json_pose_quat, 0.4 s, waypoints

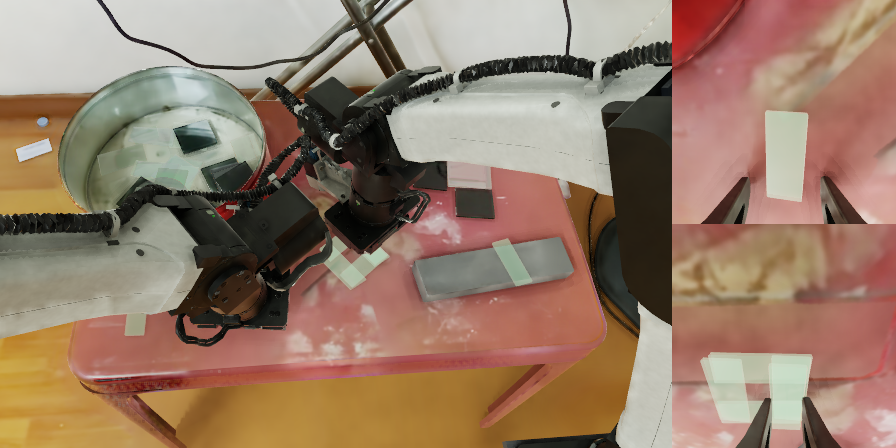R 292 -76 22, 0 0 -100, 63 -78 0, 22. L 213 76 15, 20 0 -98, -9 -100 -1, 50. Camera 10 3 582, 48 -6 -87, -7 -100 3
{"right": {"position": [0.292, -0.076, 0.022], "rotation": [0.002, 0.942, 0.335, 0.001], "gripper": 0.022}, "left": {"position": [0.213, 0.076, 0.015], "rotation": [0.003, -0.994, 0.043, -0.099], "gripper": 0.050}}

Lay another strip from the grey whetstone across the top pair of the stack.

{"right": {"position": [0.292, -0.077, 0.022], "rotation": [0.002, 0.943, 0.332, 0.000], "gripper": 0.035}, "left": {"position": [0.212, 0.076, 0.014], "rotation": [0.004, -0.994, 0.045, -0.095], "gripper": 0.019}}
